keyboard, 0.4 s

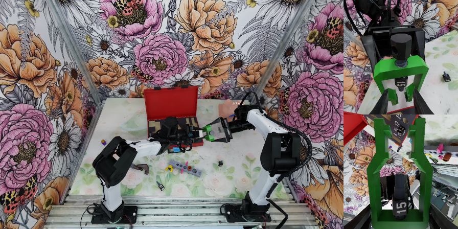R 202 669 455, -93 36 -7, 26 52 -81, 76. L 154 678 454, 97 16 18, 6 56 -83, 34. Camera 881, 1 76 65, 100 -1 0

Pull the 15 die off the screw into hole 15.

R> x42 L> r1
